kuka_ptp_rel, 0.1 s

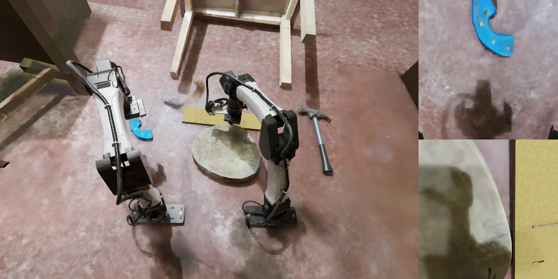R joints 23 118 102 -73 1 -57, 372 -67 106, 3 1 -100, 98 -17 3, 1. L joints 20 89 97 -85 0 0, 287 325 243, 21 9 -97, 34 -94 -1, 90. Camera -162 40 915, 48 -1 -88, 2 -100 2

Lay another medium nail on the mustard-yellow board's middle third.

R: PTP_REL {A1 -0.21, A2 2.04, A3 3.17, A4 -0.88, A5 0.06, A6 4.02}
R: GRIP(0.0)
L: GRIP(91.5)
